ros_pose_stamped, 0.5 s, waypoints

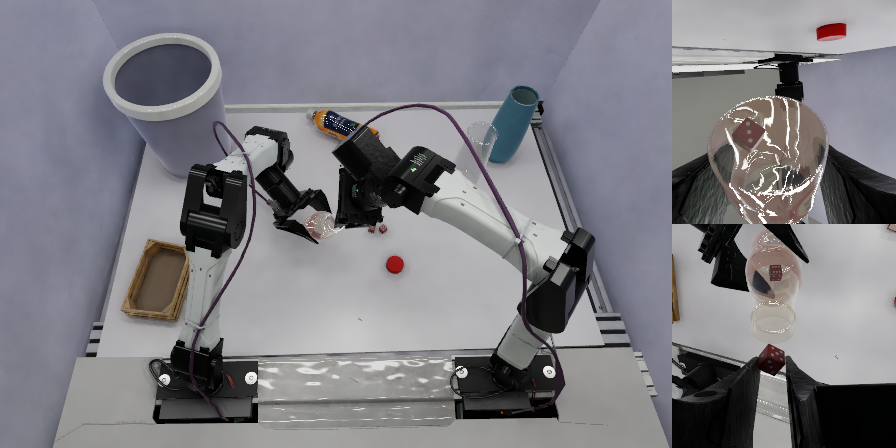R 251 26 233, 38 37 -85, 8 -93 -37, 19. L 297 68 109, -51 -60 -61, 73 -68 6, 60. Camera -171 49 956, 50 -1 -87, -2 -100 0
right_pose: {position: {x: 0.2506, y: 0.0263, z: 0.2329}, orientation: {x: -0.960, y: 0.001, z: -0.200, w: 0.194}}
right_gripper: {position: 0.0190}
left_pose: {position: {x: 0.2971, y: 0.0681, z: 0.1089}, orientation: {x: 0.828, y: 0.350, z: -0.391, w: 0.200}}
left_gripper: {position: 0.0597}

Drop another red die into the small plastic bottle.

right_pose: {position: {x: 0.2580, y: 0.0310, z: 0.2239}, orientation: {x: -0.959, y: 0.012, z: -0.202, w: 0.198}}
right_gripper: {position: 0.0062}
left_pose: {position: {x: 0.2969, y: 0.0680, z: 0.1088}, orientation: {x: 0.828, y: 0.350, z: -0.391, w: 0.200}}
left_gripper: {position: 0.0565}
